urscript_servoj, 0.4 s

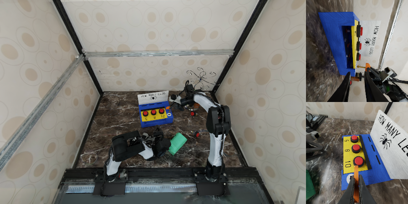R joints 10 121 101 -53 -54 -75, 427 -90 159, 2 82 -57, 100 2 6, 9. L joints -69 115 41 52 -71 -113, 283 15 104, 99 7 -12, 11 3 99, 30. Camera -135 40 883, 65 1 -76, 0 -100 -1
servoj([0.1735, 2.1143, 1.7601, -0.9235, -0.9339, -1.3004]) # right
rq_move(231) # right
servoj([-1.2044, 2.0051, 0.7070, 0.9003, -1.2442, -1.9720]) # left
rq_move(174) # left

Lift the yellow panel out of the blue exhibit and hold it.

servoj([0.1629, 2.1227, 1.7721, -1.0006, -1.0122, -1.3434]) # right
rq_move(255) # right
